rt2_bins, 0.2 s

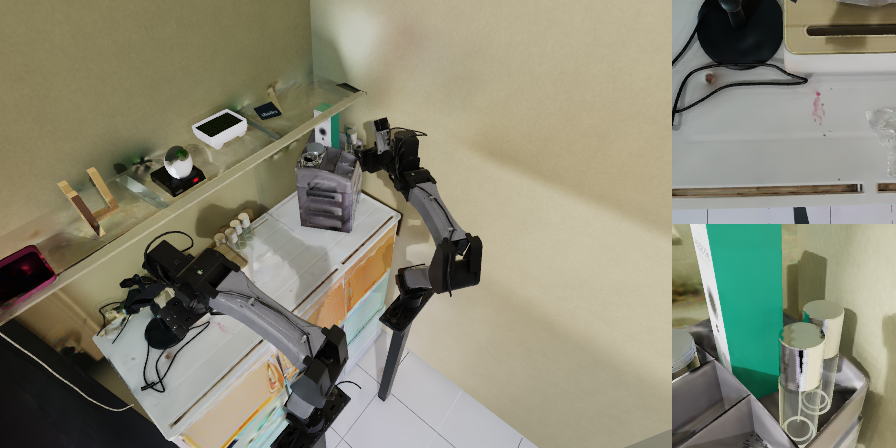R 310 -375 306, 93 -31 -19, -32 -95 -1, 72. L 276 262 253, 46 -2 -89, -2 -100 2, 92. Camera -212 374 946, 45 -52 -73, -76 -65 0

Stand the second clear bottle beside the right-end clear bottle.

0 128 128 128 128 128 128 54 128 128 128 128 128 128 0
